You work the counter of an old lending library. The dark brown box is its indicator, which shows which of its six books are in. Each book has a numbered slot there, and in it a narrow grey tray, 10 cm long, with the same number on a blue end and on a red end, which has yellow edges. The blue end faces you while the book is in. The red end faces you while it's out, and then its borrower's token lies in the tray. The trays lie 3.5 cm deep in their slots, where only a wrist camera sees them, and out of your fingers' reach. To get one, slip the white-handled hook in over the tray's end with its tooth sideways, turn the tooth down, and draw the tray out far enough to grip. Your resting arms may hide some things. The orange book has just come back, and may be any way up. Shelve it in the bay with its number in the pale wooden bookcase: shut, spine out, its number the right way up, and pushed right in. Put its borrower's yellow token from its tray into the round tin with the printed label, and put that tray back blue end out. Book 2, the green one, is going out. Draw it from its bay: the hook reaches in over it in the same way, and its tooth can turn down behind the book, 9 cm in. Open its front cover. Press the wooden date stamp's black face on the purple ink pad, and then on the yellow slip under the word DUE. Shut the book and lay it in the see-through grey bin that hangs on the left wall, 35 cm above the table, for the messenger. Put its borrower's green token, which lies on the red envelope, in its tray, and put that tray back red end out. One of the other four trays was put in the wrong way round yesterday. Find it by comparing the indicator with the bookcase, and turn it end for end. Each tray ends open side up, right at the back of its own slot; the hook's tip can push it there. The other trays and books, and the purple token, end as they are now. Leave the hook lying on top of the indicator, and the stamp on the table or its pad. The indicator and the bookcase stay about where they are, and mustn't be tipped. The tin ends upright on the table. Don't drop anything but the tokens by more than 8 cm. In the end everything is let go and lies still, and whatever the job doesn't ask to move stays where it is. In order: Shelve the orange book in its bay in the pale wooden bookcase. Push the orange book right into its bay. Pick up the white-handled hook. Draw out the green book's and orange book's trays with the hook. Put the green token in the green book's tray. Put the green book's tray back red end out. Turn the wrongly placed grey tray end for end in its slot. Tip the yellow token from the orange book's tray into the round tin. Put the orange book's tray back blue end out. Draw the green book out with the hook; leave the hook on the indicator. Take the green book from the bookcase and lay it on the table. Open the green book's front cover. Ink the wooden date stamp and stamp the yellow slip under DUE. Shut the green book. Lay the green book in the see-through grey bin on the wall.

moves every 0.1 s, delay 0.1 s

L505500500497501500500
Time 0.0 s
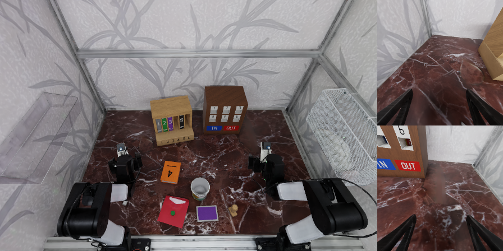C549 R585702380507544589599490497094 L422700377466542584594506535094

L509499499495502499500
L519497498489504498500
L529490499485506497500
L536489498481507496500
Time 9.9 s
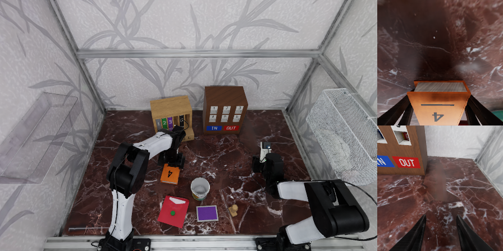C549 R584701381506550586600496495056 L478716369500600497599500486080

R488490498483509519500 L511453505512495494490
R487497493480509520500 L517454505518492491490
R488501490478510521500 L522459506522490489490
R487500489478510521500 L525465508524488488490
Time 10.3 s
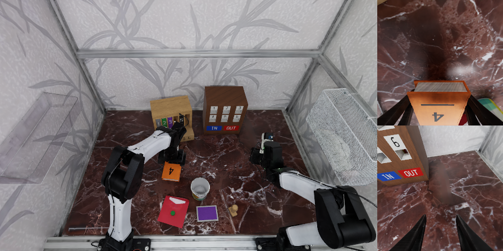C549 R581696383504560580599511488056 L481708369504600506599496489080

R486497490478510521500 L527467513526487487490
R485496490478509521500 L527465519529486486490
R485499489477509521500 L526462522531485486490
R485502487476509521500 L527459524532484485490
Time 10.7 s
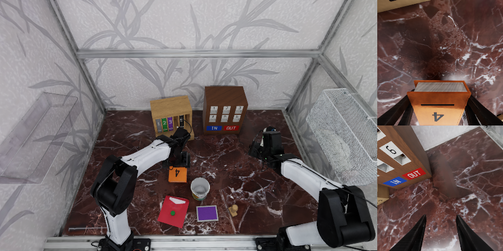C549 R577691383495574567592529475056 L488704367512596526599488498080

R486502487476509521500 L527457525532484484490
R486500487476509521500 L527456525532484484490
R487497489477510521500 L526454525532483483490
R487496488477510521500 L526452524533483483490
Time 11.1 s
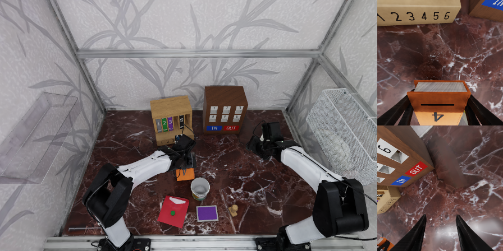C549 R572689382485584553583540461056 L496700369517586548597478505080

R486496488477510521500 L525450524534483482490
R485495487477509521500 L524447524534483481490
R485494488477509522500 L523445524534482481490
R485493488477509522500 L523442523534482480490
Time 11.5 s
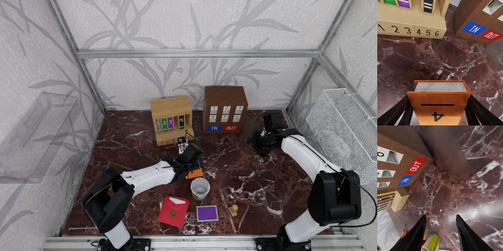C549 R569686382472588539570547446056 L503696371518571568594468509080

R484492488477509522500 L523442521534482480490
R483491488477509522500 L521446519533482480490
R483491488477509522500 L520451518532482480490
R483490488477509522500 L518455516531482481490
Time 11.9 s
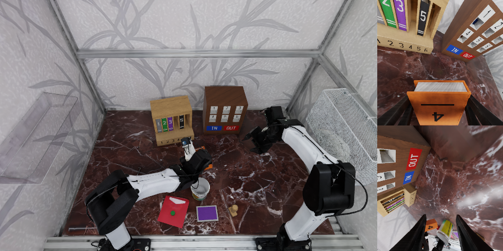C549 R565683382457586527554548431056 L511687374517548586588454508080

R484489488477509522500 L517454514531482481490
R483488489477509522500 L517451513531482480490
R483487489477509522500 L516449511531482479490
R483486490476509522500 L513448510529484480490
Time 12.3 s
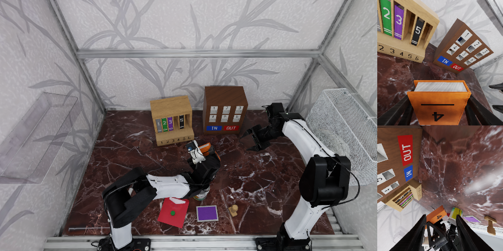C549 R561680381444581517540545420056 L517684375511528595583445507080

R483486490476509523500 L512446509527485480490
R483485490476509523500 L506448507522488482490
R483485490476509523500 L503455505517491485490
R483483491477509523500 L499463502512494489490
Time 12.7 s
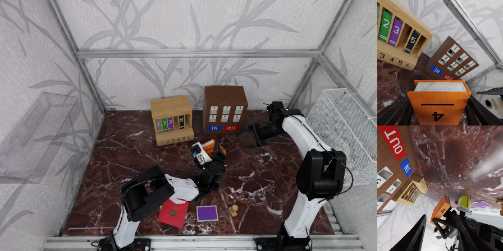C549 R557677381430571509525536410056 L521679378504509600577436503080

R483482493477509524500 L499469502508495491490
R484481493477509524500 L501474501506497492490
R484481495476509524500 L502477501505498493490
R483482494477509522500 L502479501505498493490
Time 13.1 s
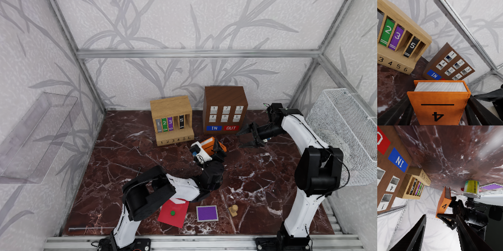C549 R552673380416555504510521403056 L521676378501504600575433502080

R482483494478508521500 L502479501505498493490
R482488492482506515500 L502479500505498494490
R484494490486503510500 L502480500505499494490
R485496490490502506500 L503480500504499494490
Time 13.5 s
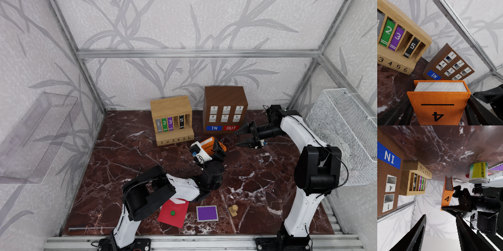C549 R549671380410544503500507400056 L520675378500503600574433502080

R486494490493500505500 L503481501504499494490
R489492490495500504500 L503481501504499494490
R490490490497500503500 L503481501504499494490
R490491489497500502500 L503481501504499494490
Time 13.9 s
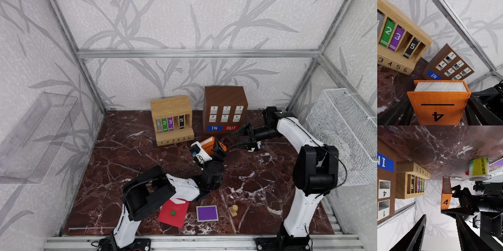C549 R546673379410543501500503400056 L520675378500503600574433502080

R490491489497499502500 L503481500504499494490
R492491491497499502500 L503481501504499494490
R495492492 L502483500504499495490
R497492492 L501485500503499495490
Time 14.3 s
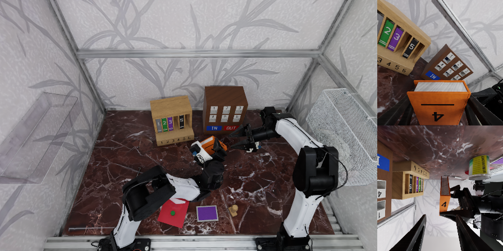C549 R544672378410543501500502400056 L521674378500503600573432502080

R497492492 L501486500503499496490
R497493492 L501486500503499496490
R497492492 L501486500503499496490
R497492492 L501486500503499496490
R497492492 L501486500503499496490
R497492492 L501486500503499496490
R497492492 L501487500503499496490
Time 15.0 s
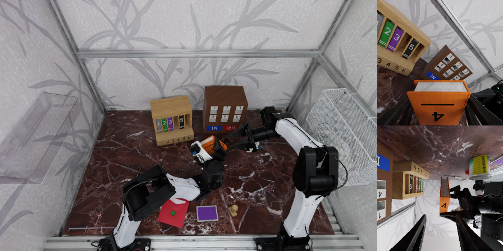C549 R544672378409543501500502400056 L521673378500502600573431502080

R498493492 L501490500502500497490
R498494493 L500494499
R499497495 L500496500
R499499496 L500496500
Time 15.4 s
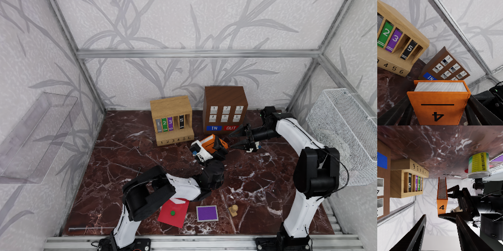C549 R543671377409542500500502400056 L521671378499500600571430501080

R499500497 L500496500
R499500497 L500496500
R499499497 L500496500
R499499497 L500496500
R499499498 L500497500
R499499498 L500497499
R500499498 L500497499
R500499498 L500497499
R500499498 L500497500
R500499498 L500497500
R499499498 L500497500
L500497500
L500497499
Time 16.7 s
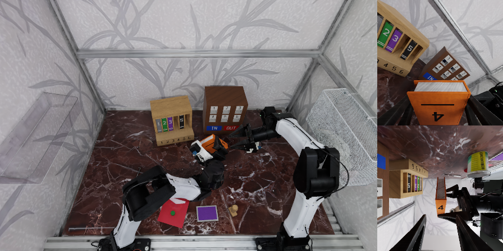C549 R543670377409541500501500400056 L521671378499500600571430501080

L500497500
L500497500
L500497500
L500497500
L500497500
L500497500
L499497500
L500497500
L500497500
L499497500
L499498499
L499498499
R498502500 L499498499
R495503500 L499498499
R495503501 L499498500
R494502503 L499498499
R494503505 L500498500
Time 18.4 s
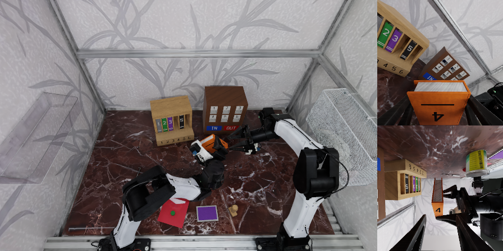C549 R542671375409541498501498400056 L521671378499500600571430501080

R493503505 L500499500
R492504505
R492504505
R494503506
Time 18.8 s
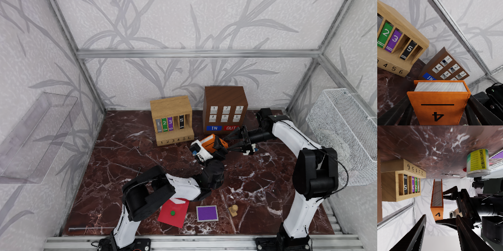C549 R539673375409541498501497400056 L521671378499500600571429501080

R494503506
R494503506503501500500
R493504506
R492504506
